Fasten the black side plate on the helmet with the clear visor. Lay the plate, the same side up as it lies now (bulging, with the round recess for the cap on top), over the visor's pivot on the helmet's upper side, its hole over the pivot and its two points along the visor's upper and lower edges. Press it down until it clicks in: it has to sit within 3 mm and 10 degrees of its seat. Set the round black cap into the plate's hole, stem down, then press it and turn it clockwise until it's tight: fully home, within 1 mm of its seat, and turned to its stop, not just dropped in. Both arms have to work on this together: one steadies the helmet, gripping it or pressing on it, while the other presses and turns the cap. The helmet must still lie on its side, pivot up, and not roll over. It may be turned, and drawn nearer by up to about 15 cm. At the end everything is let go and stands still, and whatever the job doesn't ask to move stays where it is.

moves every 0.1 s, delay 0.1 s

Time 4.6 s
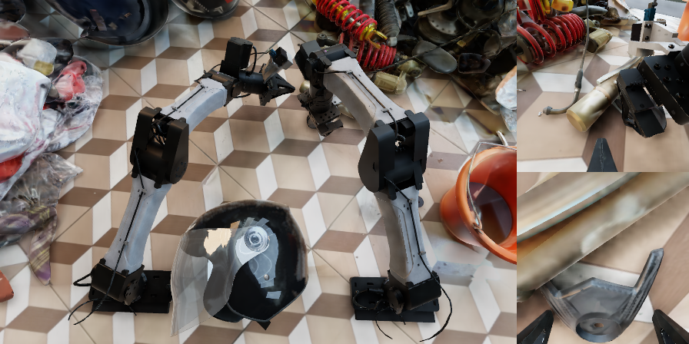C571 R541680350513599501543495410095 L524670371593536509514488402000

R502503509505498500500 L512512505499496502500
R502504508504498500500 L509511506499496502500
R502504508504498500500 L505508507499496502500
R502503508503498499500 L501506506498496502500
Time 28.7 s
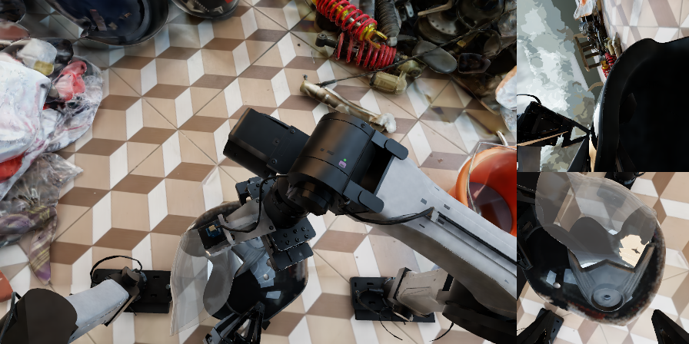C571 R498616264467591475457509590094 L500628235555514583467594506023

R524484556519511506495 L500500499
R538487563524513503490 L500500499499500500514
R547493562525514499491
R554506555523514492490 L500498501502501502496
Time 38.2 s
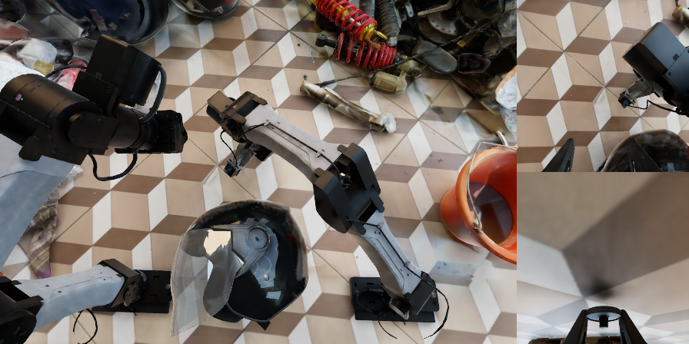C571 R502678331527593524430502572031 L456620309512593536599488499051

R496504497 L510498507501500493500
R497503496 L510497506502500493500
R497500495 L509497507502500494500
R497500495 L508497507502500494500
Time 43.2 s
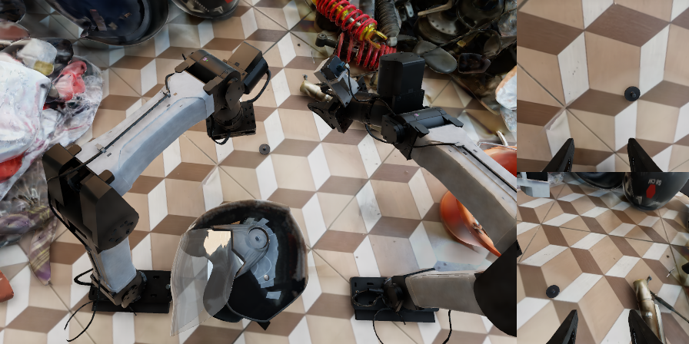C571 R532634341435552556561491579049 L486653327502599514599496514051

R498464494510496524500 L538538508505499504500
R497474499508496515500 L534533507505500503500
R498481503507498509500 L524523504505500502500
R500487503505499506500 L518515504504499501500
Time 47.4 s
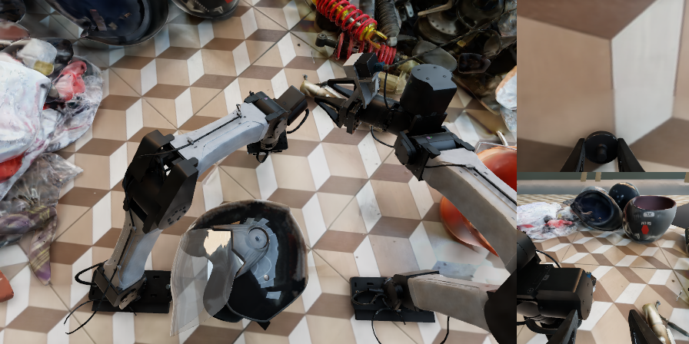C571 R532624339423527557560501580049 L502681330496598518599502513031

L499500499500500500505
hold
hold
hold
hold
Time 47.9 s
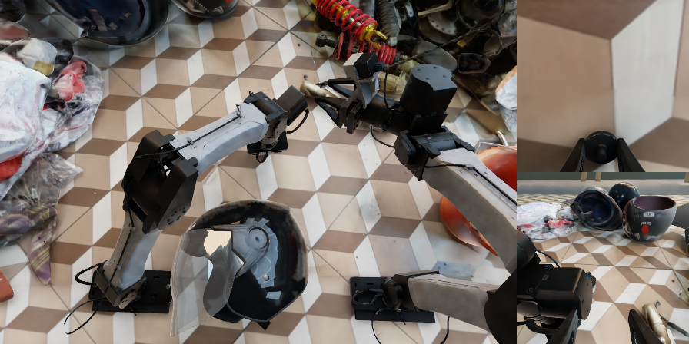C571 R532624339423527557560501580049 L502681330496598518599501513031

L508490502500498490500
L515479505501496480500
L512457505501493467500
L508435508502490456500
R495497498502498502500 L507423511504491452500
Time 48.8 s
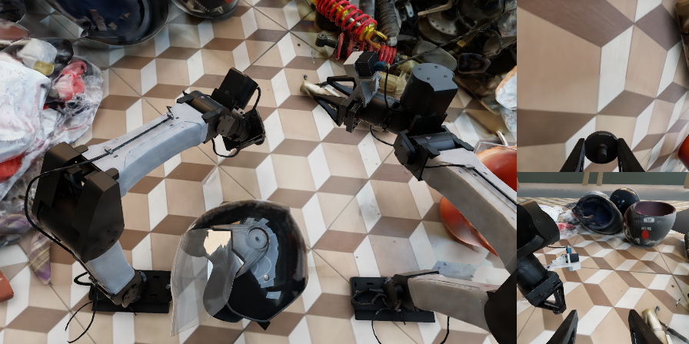C571 R530621338421524556558499582049 L497663330544587521584451525031

R465500473502482509500 L511426507507502450500
R467503472501482508500 L512417506510505449500
R468503469501482508500 L513410503513507449500
R469502468501481508500 L512406494515512449500
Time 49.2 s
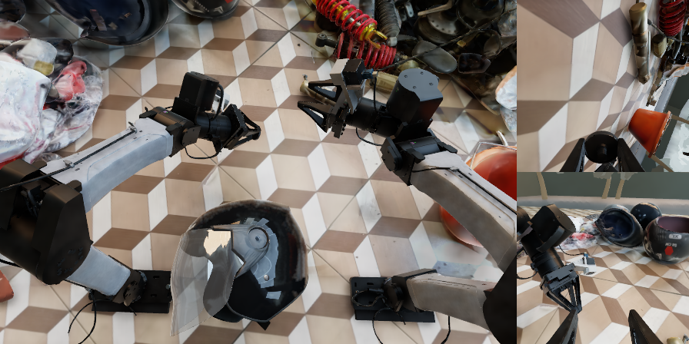C571 R521619332412515544544499590049 L496654329574563523557423528031

R470502466501481508500 L508403485517516449500
R472504466500482507500 L507406475518521454500
R474506465499482506500 L506409467520525459500
R480507470499485504500 L506421468520523468500
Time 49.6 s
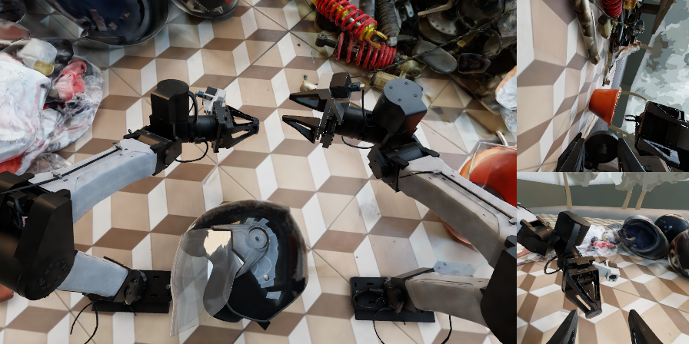C571 R512618324405508529529499596049 L497640325594527519523405521031

R485508475498488503500 L504435471518520475500
R491509482497492502500 L501451480515514483500
R494510488497494501500 L500464487512509489500
R497511491497496500500 L499475492509506493500
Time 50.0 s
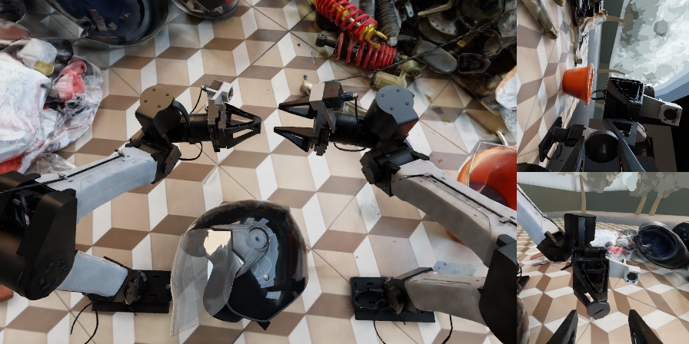C571 R508618319402504520520498598049 L499627319600504507503400509031

R497511492496497500500 L499481495507504495500
R498510493496497500500 L499484496506504496500
R498511493496497500500 L499486497505503497500
R498509494497498500500 L499488498505503498500
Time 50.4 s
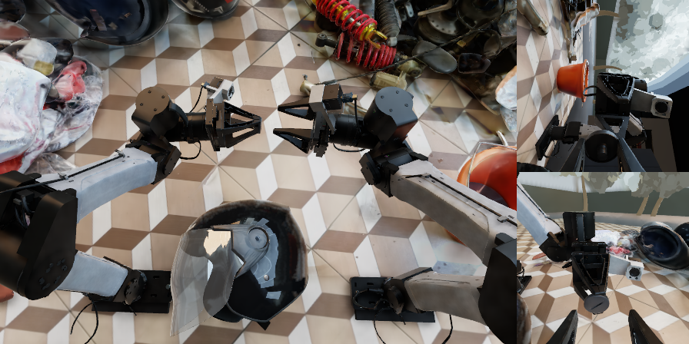C571 R507618318402504519519498598049 L499624318600501504500400506031

R498506496 L499490500504501498500
R499502498 L499491502503501499500
L500492503
L500494502
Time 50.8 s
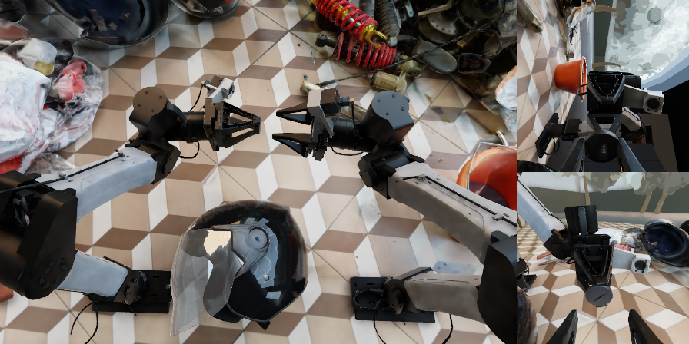C571 R507620317402505517517501599049 L499622317600499502499400503031

L500498501
hold
hold
R495500501
R489499501
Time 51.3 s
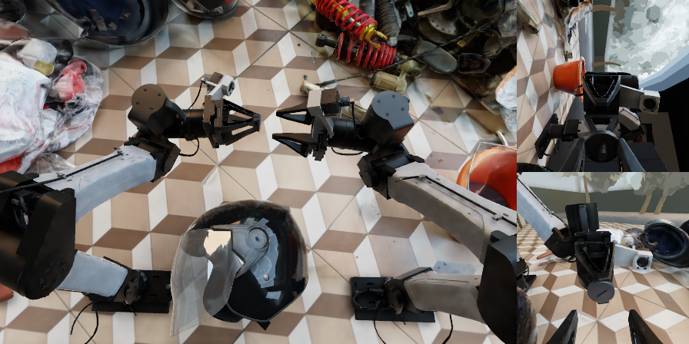C571 R507620317402505517517501599049 L499621318600499502499400502031

R484499502
R483497504
R486494508501503500500
R488490510503503501500
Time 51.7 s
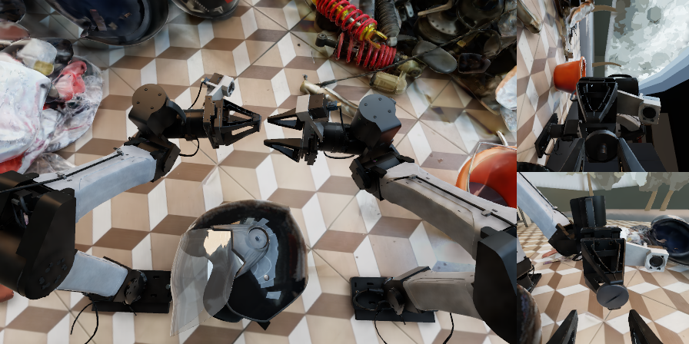C571 R502623315401506513514503599049 L499622318600499502499400503031

R491489510503503501500
R494491509502503501500
R496491508502503501500
R498490507502503501500
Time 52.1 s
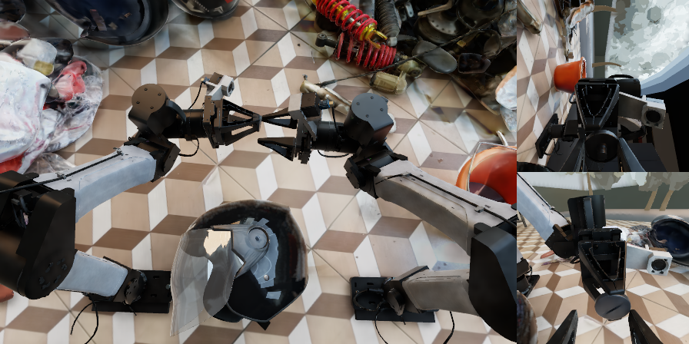C571 R500623315401506514514503599049 L499622318600499502499400502031

R498490507503503501500
R498490507503502501500
R498490506503502501500
R499491505502502501500
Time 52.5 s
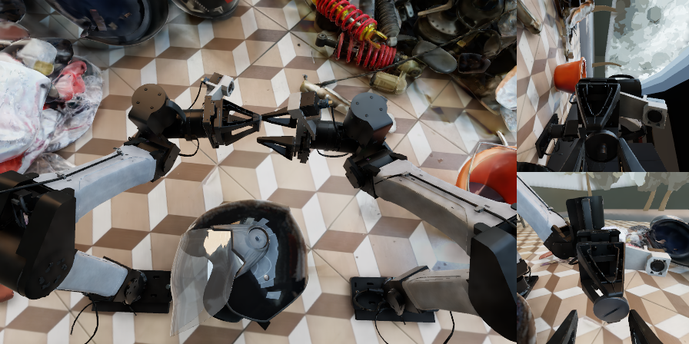C571 R499622316401506515515502599049 L499622318600499502499400502031

R500496503
R500498501
hold
hold
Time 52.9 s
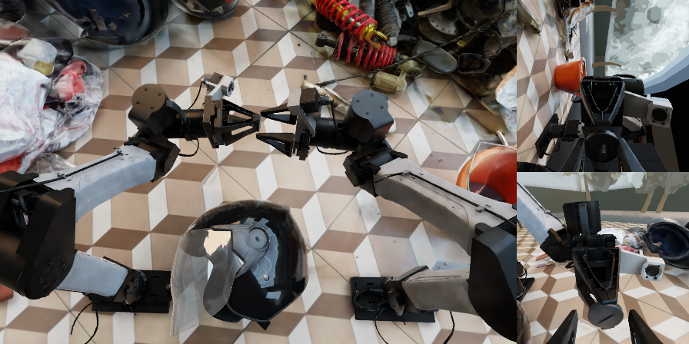C571 R499621317401505516517501599049 L499622318600499502499400502031

hold
R500499500501500500494
R500499500501500500494
R500499500501500500488
R500499500501500500488
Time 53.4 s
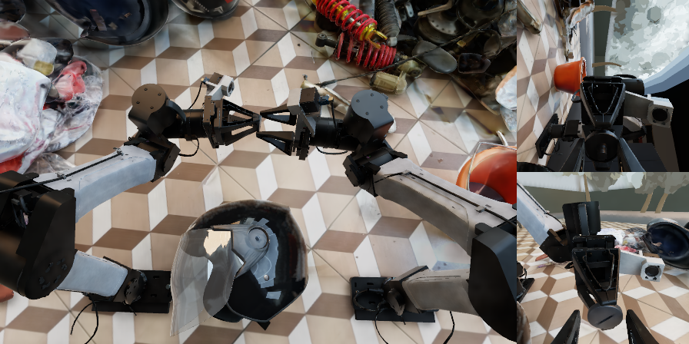C571 R499621317402505517517501599043 L499622318600499502499400502031

R500499500500500500488
R500499499500500500488
R500500498500499500488
R500500499500499500488
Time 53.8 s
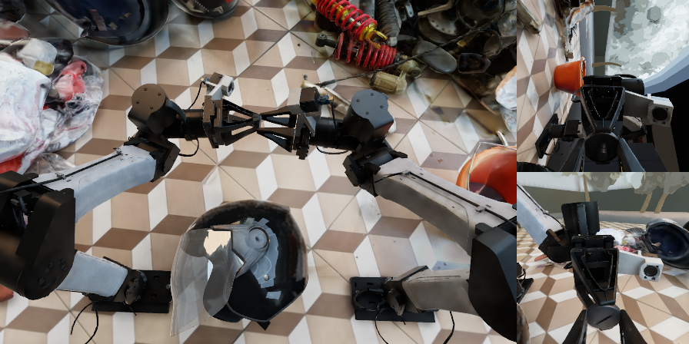C571 R499621317402505517517501599031 L499621318600499502499400502031

R500500499500499500494
R500500499500499500494
R500500499500500500494
R500500500500500500504
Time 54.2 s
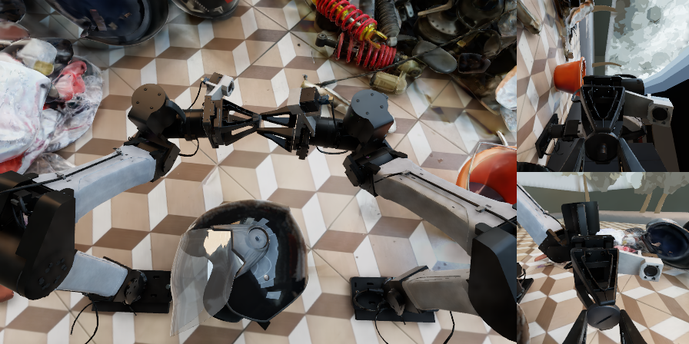C571 R499621317402505517517501599031 L499621318600499502499400502031

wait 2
L500500500500500500524
L500500500500500500524
L500500500500500500515
hold
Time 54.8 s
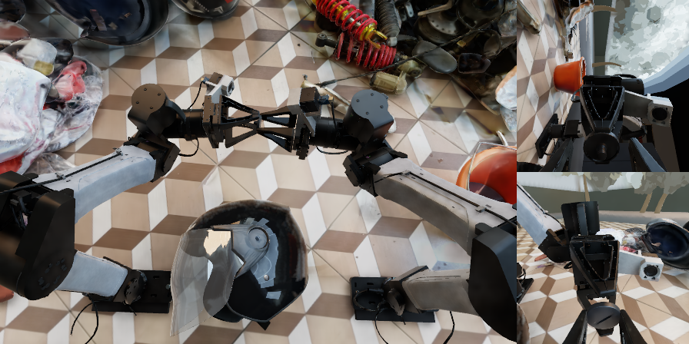C571 R499621317402505517517501599031 L499621318600499502499400502054

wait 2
R504501498 L496501500
R508502496499499499500 L491501499499501500500
R516506498496500497500 L479501509498497501500
R523510500494502495500 L469501519497493502500
R532506510492508492500 L466486530501484505507
R536502518490512490500 L469472536505478508507
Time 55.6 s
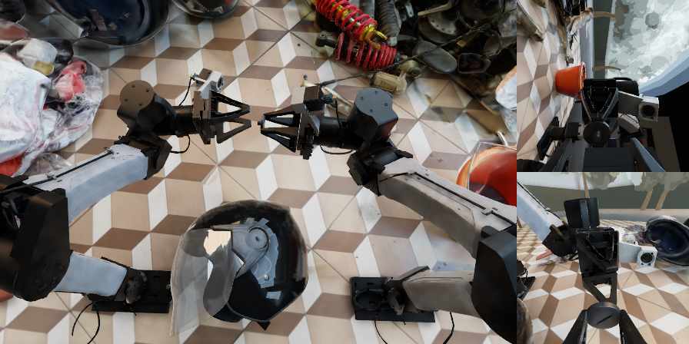C571 R502621318402508518518503598031 L492620321600500507500400502055

R531499520489514487500 L483465529510476514508
R525497521489515484500 L492467525513475519500
R519501514488514481500 L497486511512476526506
R518507509486513479500 L500504502509477533500
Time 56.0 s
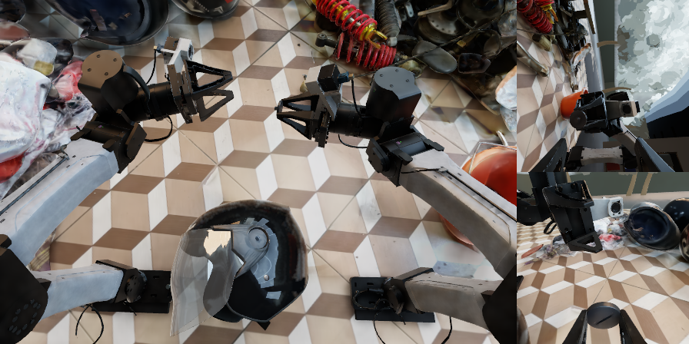C571 R510617324406519529530507595031 L486604328595506530510401487065

R516511499486511477500 L499516485509482541507
R513512491486508476500 L494518474512485547505
R510511480487504475500 L486517458516492553506
R506509471488501475500 L481516446519497557500
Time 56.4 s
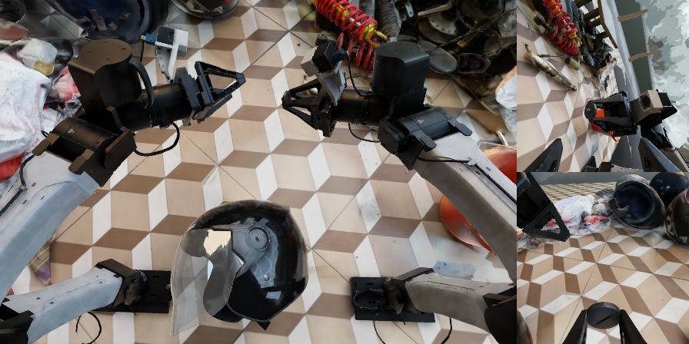C571 R512614327415539535541508591031 L489600321583530547544413477073

R504509463489497475500 L476514436523504560507
R504511458489495475500 L472512431525509561505
R504511453490492475500 L470511433528514559507
R504511451490490476500 L469507438531517557505
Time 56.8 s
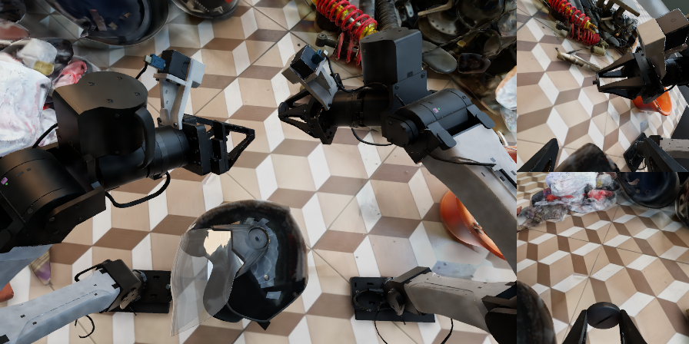C571 R510611318424558529539505592031 L489596297567554551574453452080

R504512449490488477500 L474504443535520553507
R504514449491487477500 L480500447538522549500
R504517448491486478500 L489496449541523543506
R504518448491485478500 L496494451544523537500
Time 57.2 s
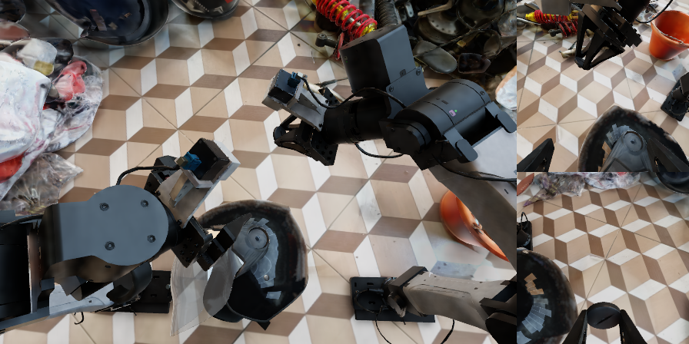C571 R508609303432571518527502596031 L488594272557563552563507422088

R505517449491484479500 L506497447547523531505
R505514450492484480500 L513500442549524526500
R505515450493484481500 L514506437551523520500
R504516450493484482500 L514510434551522514500
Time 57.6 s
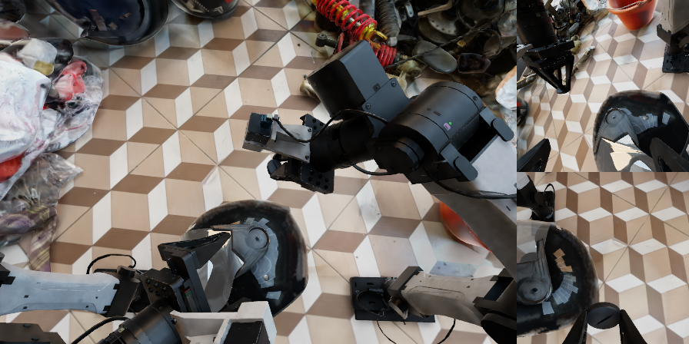C571 R505609288443582504510503599031 L494594246561557555522554419094

R502519453494484483500 L509522435552521511500
R499520456494485484500 L506533436554520510500
R497523463495488485500 L502550448556519511500
R496524468495490487500 L499561456557517511500
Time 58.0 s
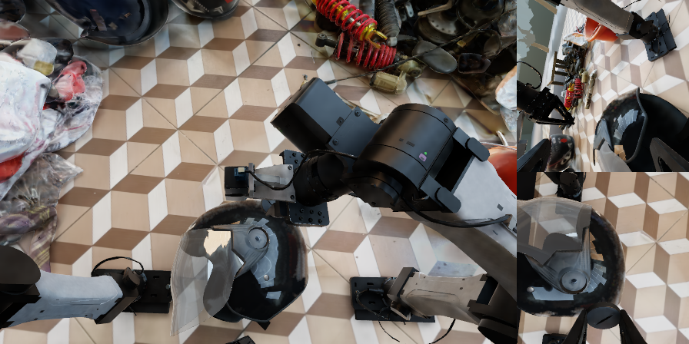C571 R502612273454588492493506600031 L497604220571540558490587452094

R497524476496494489500 L500559488550509511500
R498525482496496490500 L504550511543501511500
R501524488496499491500 L505529525529496506500
R501522492496500492500 L507514528520494503500
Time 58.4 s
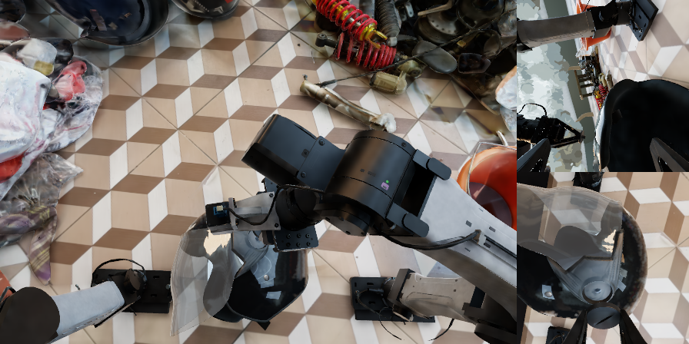C571 R499616265461591487484508598031 L496626214572524564470595498094

R502517496496501493500 L505503519513496501500
R502514498497501494500 L503499511510499500500
R503512499497501495500 L502498504509500500500
R504511498497501495500 L501499504509501501500
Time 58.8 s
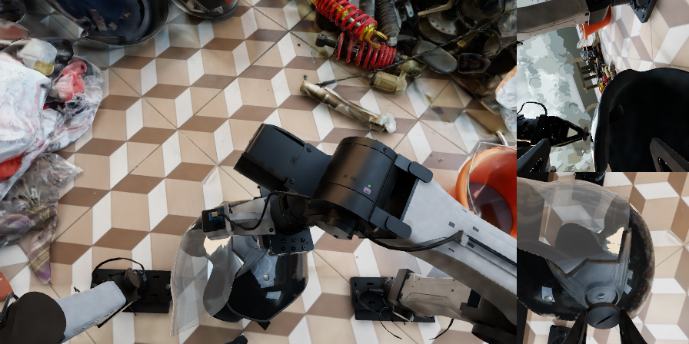C571 R499618264463592485484509598031 L497628219569521570469595502094

R504510498497501496500 L501499503508501501500
R504510498497501496500 L501499503508501501500
R504510498497501496500 L501499503508500501500
R503507499498500497500 L501500503506500501500
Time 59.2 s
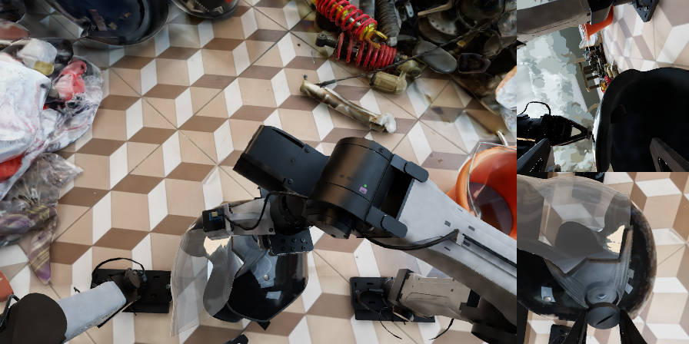C571 R499620264465592485484510598031 L497628219569518570469595506094

R502504499 L500499503503500501500
R502502499 L500498502
R502501499 L499498501
R502500499 L499498501
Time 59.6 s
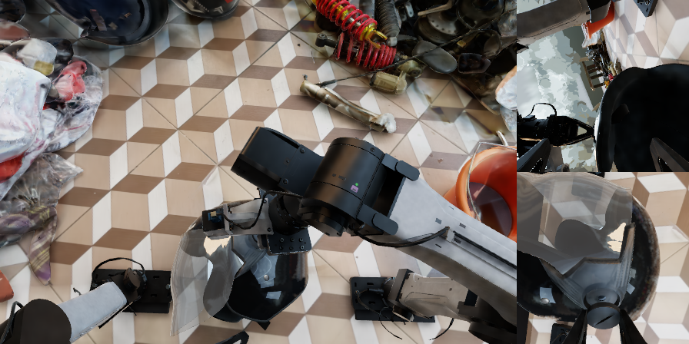C571 R499621264466593484484511598031 L498629220569516570468594510094

L499498501
L499498501
hold
hold
hold
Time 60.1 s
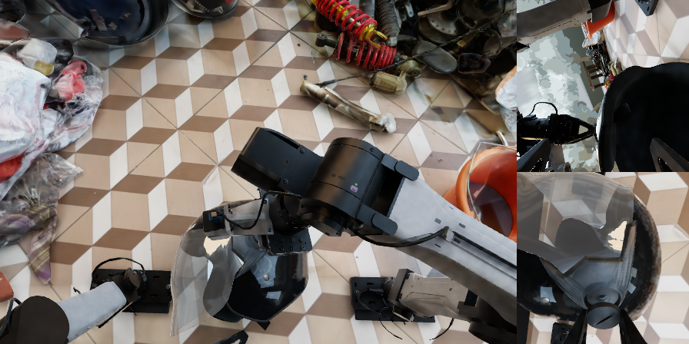C571 R499621264467593484485512598031 L497628220569516570468594510094

hold
hold
R499500500 L501501505500498500500
L502502510500496500500
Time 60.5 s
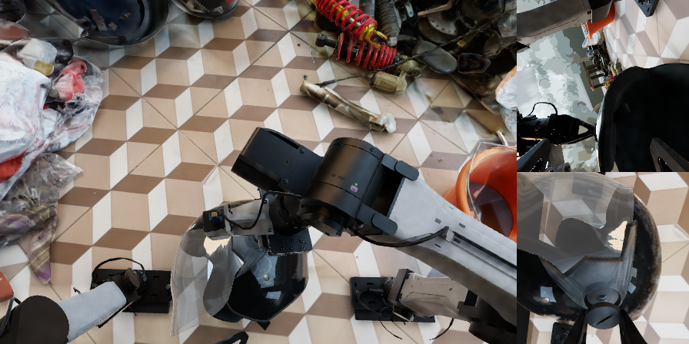C571 R499621264467593484485512598031 L498628220569516570468594510094

R499501500 L503502517500493500500
R499502500 L504502521500491500500
R499503500 L504502523500491500496
R499504499 L503502523500490500500
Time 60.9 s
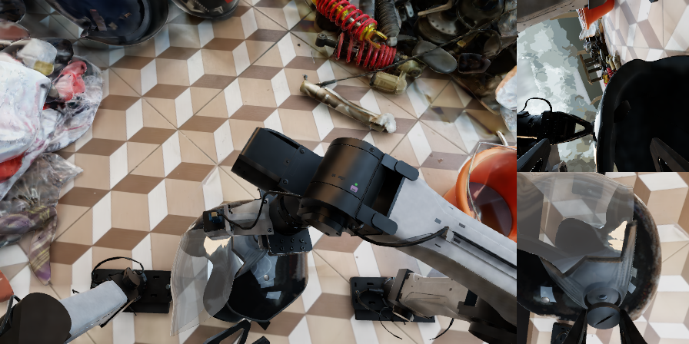C571 R499621264467593484485512598031 L499628226564516575468594507093

R499505499 L502503521500492500490
R498505500 L501503519500492500490
R498503500 L501503513500494500490
R497502500 L501502509500496500490
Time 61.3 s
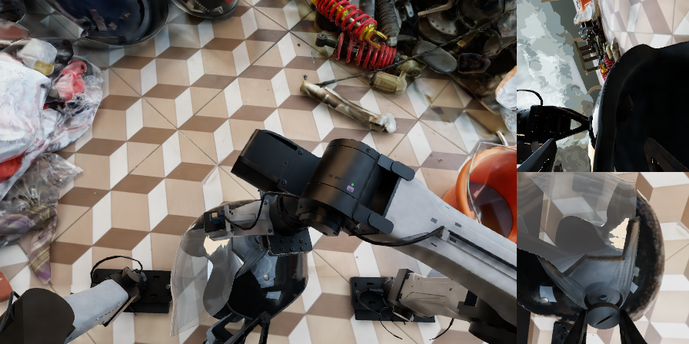C571 R500622264468593483485513598031 L499628234556516581468595504081

R497502500 L500502504500498501490
R497501500 L500502501500499501490
R498500500 L500502499500500501490
R498500500 L500502499500500501490
